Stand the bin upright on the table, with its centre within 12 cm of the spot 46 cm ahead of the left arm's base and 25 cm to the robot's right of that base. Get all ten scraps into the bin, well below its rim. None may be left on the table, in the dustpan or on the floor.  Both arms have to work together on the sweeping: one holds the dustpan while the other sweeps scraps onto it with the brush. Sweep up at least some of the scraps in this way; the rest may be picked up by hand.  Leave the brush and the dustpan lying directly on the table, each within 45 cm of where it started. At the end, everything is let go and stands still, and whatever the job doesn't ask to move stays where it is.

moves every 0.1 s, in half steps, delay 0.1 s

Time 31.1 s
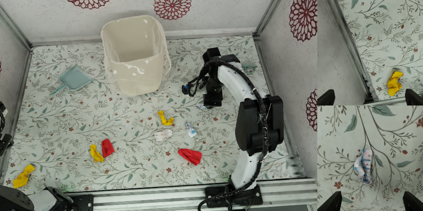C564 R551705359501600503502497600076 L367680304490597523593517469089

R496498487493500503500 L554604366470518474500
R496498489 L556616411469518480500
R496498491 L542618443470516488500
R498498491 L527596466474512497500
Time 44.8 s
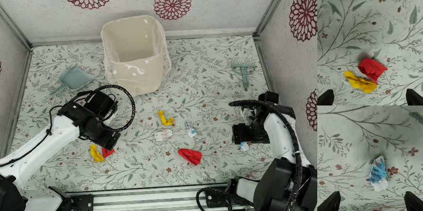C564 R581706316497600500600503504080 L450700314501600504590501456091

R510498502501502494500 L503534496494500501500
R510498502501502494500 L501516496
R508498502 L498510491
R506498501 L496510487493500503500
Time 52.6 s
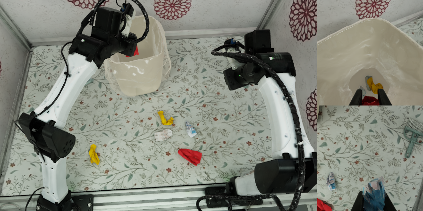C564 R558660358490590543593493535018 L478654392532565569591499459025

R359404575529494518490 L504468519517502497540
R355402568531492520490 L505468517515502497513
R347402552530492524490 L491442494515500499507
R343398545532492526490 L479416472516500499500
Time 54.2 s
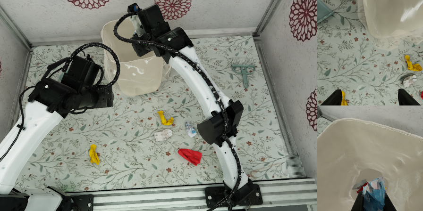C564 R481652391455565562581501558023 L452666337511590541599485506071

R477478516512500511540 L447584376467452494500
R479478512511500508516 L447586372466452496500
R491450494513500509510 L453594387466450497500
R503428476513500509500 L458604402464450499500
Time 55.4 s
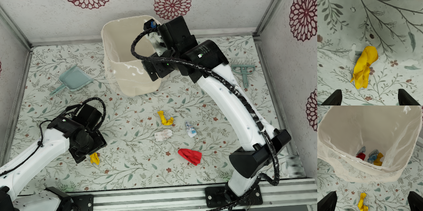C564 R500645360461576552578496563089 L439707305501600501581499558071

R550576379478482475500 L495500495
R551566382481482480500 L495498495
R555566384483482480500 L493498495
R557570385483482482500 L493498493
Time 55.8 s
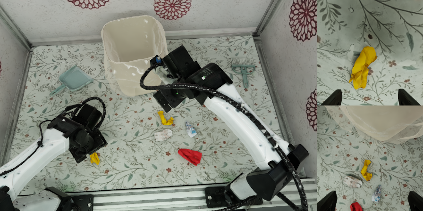C564 R509661340471589535572496570089 L439707306502600501581498559071

R558572387483482482500 L493498493
R560576389481482482500 L493498493
R562578392481482482500 L493498493
R566580392481482480500 L493498493
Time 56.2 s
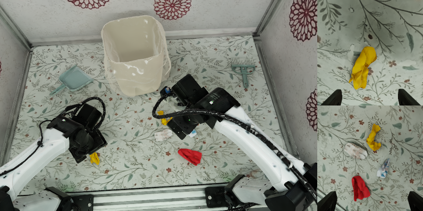C564 R521676322481596522566496575089 L439707306502600501581498559071

R556592409479482480500 L495498493
R547602426480482478500 L495498495
R527606454479484480500 L497498495
R511600476485484483500 L498498498
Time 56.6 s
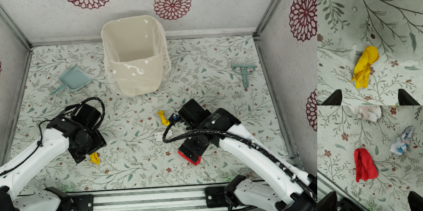C564 R531692306492599507560499580089 L439707305501600500580499559071

R497576495490486490500
R491558502495488495500
R489530506500492500500
R491514504502494500500
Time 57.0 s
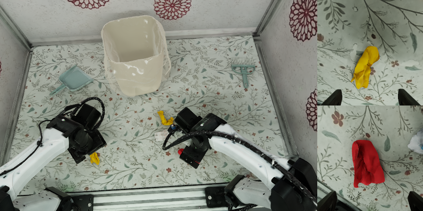C564 R533705304500600499556501583089 L439707305501600500580499560071

R494506501
R496504497
R499504496
R499504496
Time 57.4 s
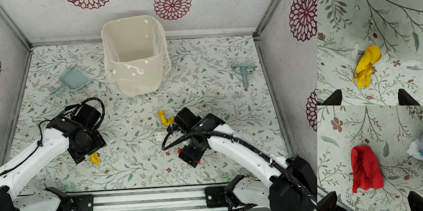C564 R532705305498600501555500583089 L438707304501600499580500560071

R499504496 L502498502
R499504496 L501498504
R499504496
R499504494 L502498502
R499504496 L502498502
R501502496 L501498504
L502498502
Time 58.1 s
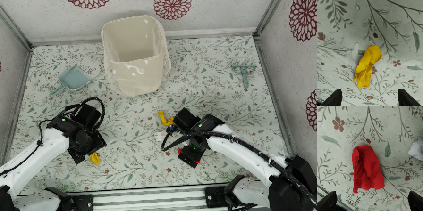C564 R532706305499600500554500584089 L438707304501600499580500560071

L502498502
hold
hold
L502498502
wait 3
R498520502 L500518502
R495540503 L499540504
R495556505 L498556502
R490556510 L494568497
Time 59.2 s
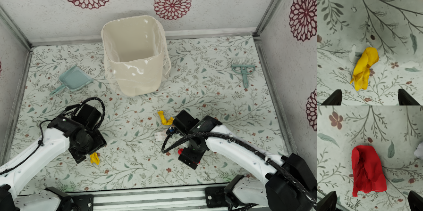C564 R532710303501600499553501585089 L439709305501600500580499560071

R485544513505500505500 L496558501
R485534515507500507500 L499548506
R485528513505502507500 L499540506
R489526512505502505500 L498538502
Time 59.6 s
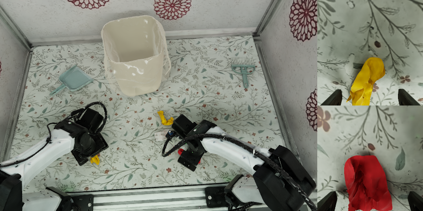C564 R532717303501600498553501585089 L438717305501600499580500560071

R490518510 L496530499
R495512507 L496520497
R495500505502502502460 L494504497500500500460
R495490505502502502460 L495490495500500500460
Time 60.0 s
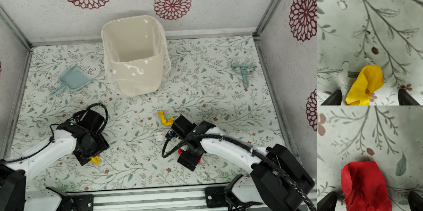C564 R532719304501600500553500585079 L439719306501600500580499560062

R497490504500502502460 L495492495500500500460
R497492504500502502460 L495492495500500500468
R497500504500502502460 L496502497502500500477
R497508504500502502463 L496510499502500500481
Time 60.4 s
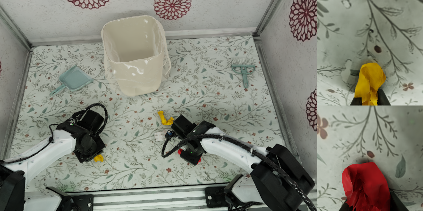C564 R531719304500600500553500585038 L438719305501600499580500560019

R497506506502502502463 L498510500502500500481
R497506504500502502463 L496510497502500500481
R500506502 L495510495
R500506502 L495510493
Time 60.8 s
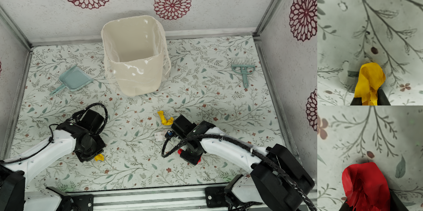C564 R531719304500600500553500585038 L439719306501600501580499560019

R500506502 L494510491
R500506502 L494510491
R500506502 L494510491
R500506502 L494510491
R500506502 L494510491
R500506502 L494510491
R500506502 L495508493
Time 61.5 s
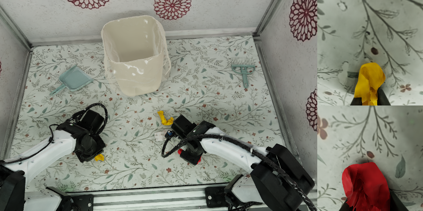C564 R531719304500600500553500585038 L439719306502600501580498560019

R500506502 L495506493
R500506502 L495506493
R500506502 L495506493
R500506502 L495506493
R500506502 L495480495
R500506502 L495454495
R500506502 L496404499509512504490
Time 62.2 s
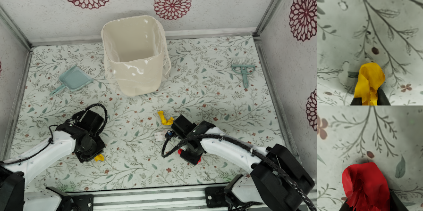C564 R531719304500600500553500585038 L438719305501600501580498560019

R500506502 L500358508524524503490
R500506502 L506338520536536505490
R500506502 L506344522537544507490
R500506502 L516364546531544510490
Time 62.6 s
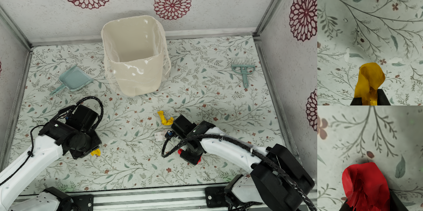C564 R531719304500600500553500585038 L440698308504599515585488552019

R500506502 L526378574529544510490
R500506502 L539380601531542508490
R500506502 L547382613533542506490
R500506502 L548376619536542505490
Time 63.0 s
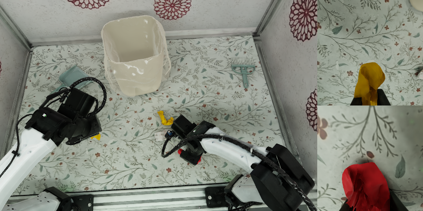C564 R531719304500600500553500585038 L446679320508595530593483532019

R500506502 L549370624540542506490
R500506502 L549364626544542506490
R500506502 L545362627547542509490
R500506502 L541358626551542510490
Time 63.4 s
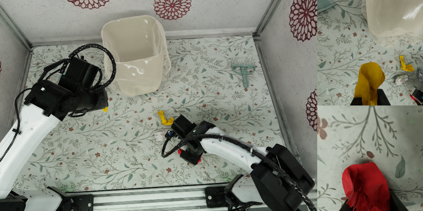C564 R531719304500600500553500585038 L455660339515588544597479510019

R500506502 L539356626553540512490
R500478502 L537358627556540515490
R498452502502502500490 L538364628560540518490
R495398507510506510490 L541400634557540519490
